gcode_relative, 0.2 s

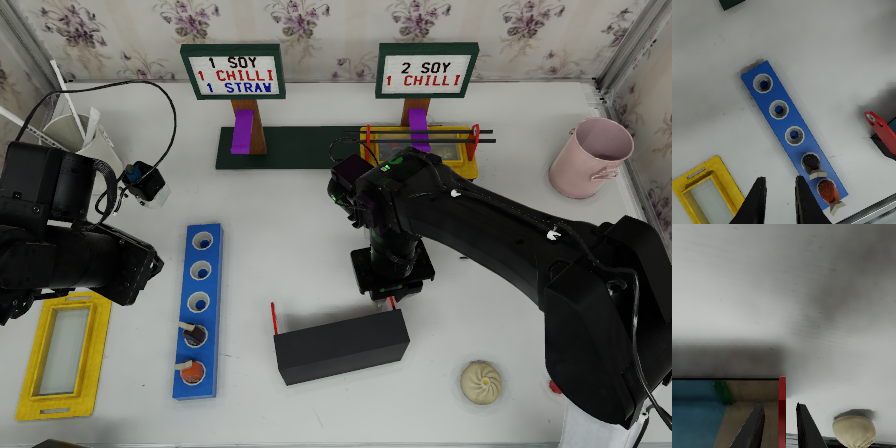R 251 -85 64, -18 -4 -98, 20 -98 0, 21. L 256 233 180, 39 -19 -90, -44 -90 0, 20. Camera 8 -9 717, 49 0 -87, 0 -100 0

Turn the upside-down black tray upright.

T1 G91 G1 X0.0 Y0.2 Z-1.7 A-0.1 B0.2 C0.0 S22.1
T2 G91 G1 X0.0 Y0.0 Z0.0 A0.0 B0.0 C0.0 S20.3
